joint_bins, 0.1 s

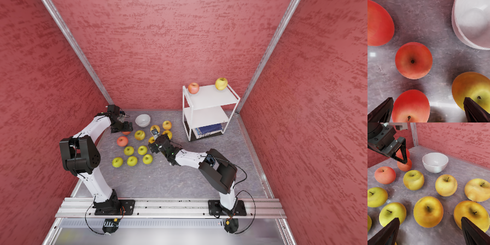R joints 54 112 68 19 13 7, 356 117 130, 71 57 -41, 63 -78 1, 86. L joints 7 113 93 -50 0 1, 453 361 101, 34 3 -94, 11 -99 0, 90. Camera -52 -62 799, 64 -1 -77, 0 -100 1

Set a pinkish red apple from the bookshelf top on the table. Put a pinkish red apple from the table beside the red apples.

127 118 124 122 128 129 236 124 124 124 129 128 128 255
